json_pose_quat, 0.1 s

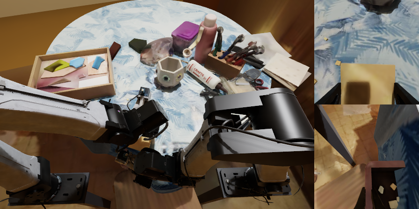R 67 78 -48, 24 67 -71, 94 -33 0, 10. L 206 32 51, 63 -16 -76, -26 -97 -1, 80. Camera -84 8 558, 57 -4 -82, -4 -100 2
{"right": {"position": [0.067, 0.078, -0.048], "rotation": [0.220, -0.753, -0.535, -0.313], "gripper": 0.010}, "left": {"position": [0.206, 0.032, 0.051], "rotation": [0.043, 0.930, -0.123, 0.344], "gripper": 0.080}}

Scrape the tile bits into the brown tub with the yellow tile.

{"right": {"position": [0.072, 0.093, -0.051], "rotation": [0.217, -0.756, -0.537, -0.307], "gripper": 0.000}, "left": {"position": [0.222, 0.025, 0.091], "rotation": [0.057, 0.929, -0.144, 0.336], "gripper": 0.039}}
